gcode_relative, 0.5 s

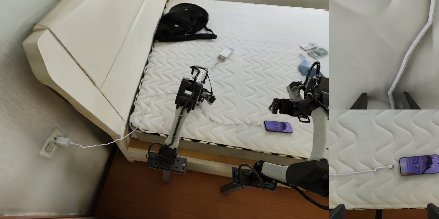R 272 -269 246, 48 0 -88, -1 -100 0, 93. L 418 78 14, -17 -25 -95, -83 55 0, 40. Camera -226 197 873, 54 10 -84, 18 -98 0

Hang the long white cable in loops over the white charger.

T1 G91 G1 X0.0 Y0.0 Z0.0 A0.0 B0.0 C0.0 S94.0
T2 G91 G1 X0.0 Y0.0 Z0.1 A0.0 B-0.3 C0.0 S0.0
